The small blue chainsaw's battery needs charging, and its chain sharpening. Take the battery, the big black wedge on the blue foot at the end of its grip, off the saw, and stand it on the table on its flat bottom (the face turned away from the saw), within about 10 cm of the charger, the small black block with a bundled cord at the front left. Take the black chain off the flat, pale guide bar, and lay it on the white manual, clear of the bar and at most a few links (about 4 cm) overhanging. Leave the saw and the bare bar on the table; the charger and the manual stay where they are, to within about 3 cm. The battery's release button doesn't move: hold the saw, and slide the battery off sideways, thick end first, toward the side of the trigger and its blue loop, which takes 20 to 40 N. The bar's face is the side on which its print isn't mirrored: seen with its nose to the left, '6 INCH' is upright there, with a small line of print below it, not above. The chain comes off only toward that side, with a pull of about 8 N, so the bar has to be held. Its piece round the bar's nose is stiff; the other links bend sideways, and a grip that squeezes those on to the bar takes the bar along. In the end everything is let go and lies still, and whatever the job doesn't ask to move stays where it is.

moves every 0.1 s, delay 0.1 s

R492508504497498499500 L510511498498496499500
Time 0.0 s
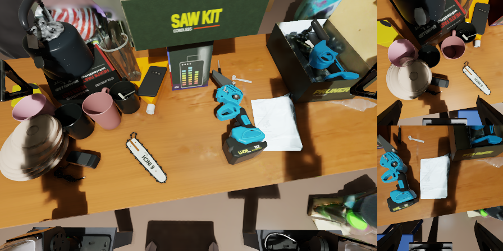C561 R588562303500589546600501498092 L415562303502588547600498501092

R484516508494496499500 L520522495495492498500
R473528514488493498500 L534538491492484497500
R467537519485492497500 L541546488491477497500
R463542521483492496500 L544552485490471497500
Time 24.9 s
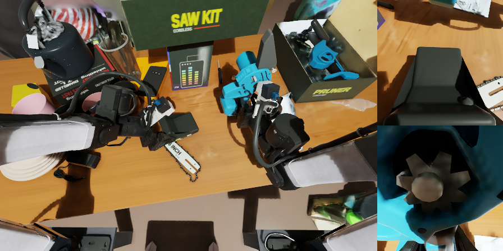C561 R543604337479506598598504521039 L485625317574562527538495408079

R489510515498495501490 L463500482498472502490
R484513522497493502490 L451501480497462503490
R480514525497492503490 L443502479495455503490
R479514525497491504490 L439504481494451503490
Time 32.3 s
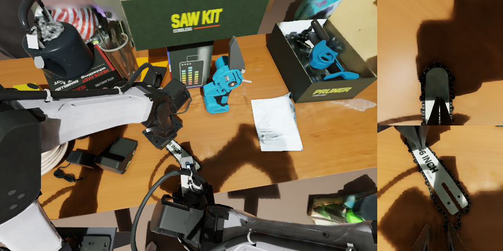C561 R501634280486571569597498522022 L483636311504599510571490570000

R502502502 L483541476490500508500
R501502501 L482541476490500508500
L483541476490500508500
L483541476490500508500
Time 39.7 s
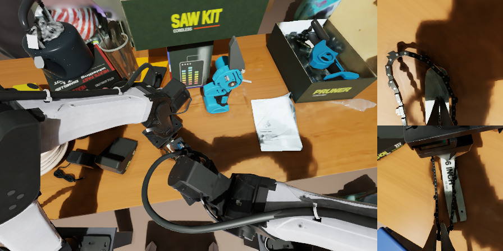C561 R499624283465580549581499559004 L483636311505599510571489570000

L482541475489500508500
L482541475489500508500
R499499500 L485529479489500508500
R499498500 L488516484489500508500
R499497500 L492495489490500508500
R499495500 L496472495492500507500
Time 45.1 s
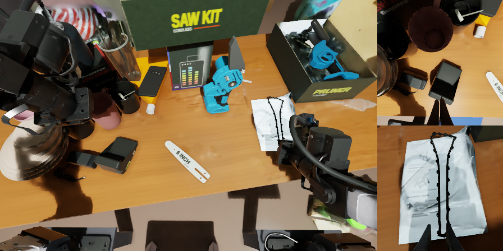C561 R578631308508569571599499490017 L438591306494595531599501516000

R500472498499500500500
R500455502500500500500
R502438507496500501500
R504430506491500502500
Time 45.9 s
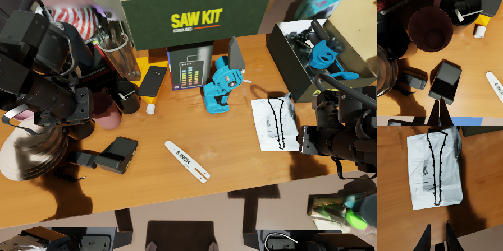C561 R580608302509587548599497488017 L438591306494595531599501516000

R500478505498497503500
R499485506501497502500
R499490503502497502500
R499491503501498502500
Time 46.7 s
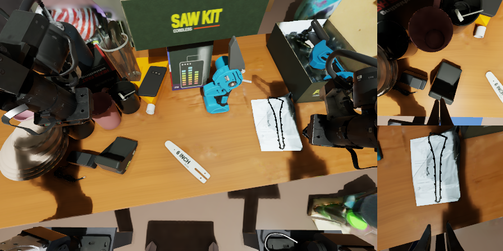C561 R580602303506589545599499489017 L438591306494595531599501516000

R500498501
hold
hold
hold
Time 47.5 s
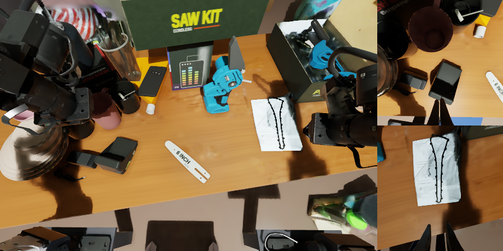C561 R580601303505589545599500490017 L438591306494595531599501516000

hold
hold
hold
hold
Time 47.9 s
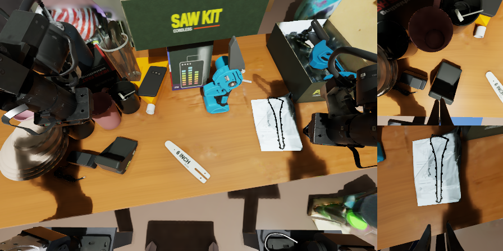C561 R580601303505589545599500490017 L438591306494595531599501516000

hold
hold
hold
hold
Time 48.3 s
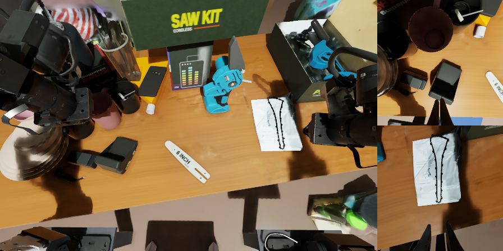C561 R580601303505589545599500490017 L438591306494595531599501516000

done
